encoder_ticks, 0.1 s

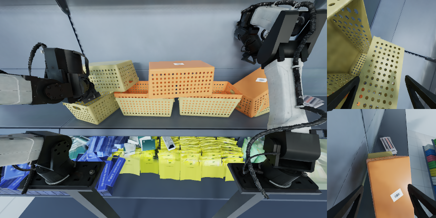R joints -8 134 147 -93 48 62, 440 -498 237, 1 -75 -66, -97 -18 19, 94. L joints -13 44 18 9 -40 -116, 288 352 187, 86 45 -23, 7 33 94, 94. Camera -156 2 351, 83 2 -56, 1 -100 -1
1954,3572,3721,993,2590,2751,94,1896,2545,2252,2148,1597,723,94

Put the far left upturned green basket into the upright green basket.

1954,3566,3710,990,2587,2747,94,1896,2545,2252,2148,1597,723,94
